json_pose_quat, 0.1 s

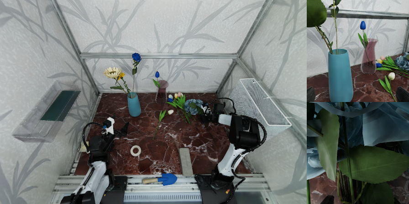R 442 -348 28, 56 18 -81, 29 -96 -1, 60. L 290 243 240, 88 -46 11, -46 -89 0, 95. Camera -104 56 882, 64 -1 -77, -1 -100 0
{"right": {"position": [0.442, -0.348, 0.028], "rotation": [0.050, -0.940, -0.137, -0.308], "gripper": 0.060}, "left": {"position": [0.290, 0.243, 0.240], "rotation": [0.176, 0.650, -0.158, 0.722], "gripper": 0.095}}

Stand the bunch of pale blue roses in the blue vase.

{"right": {"position": [0.451, -0.345, 0.025], "rotation": [0.038, -0.939, -0.133, -0.314]}, "left": {"rotation": [0.177, 0.650, -0.157, 0.722]}}
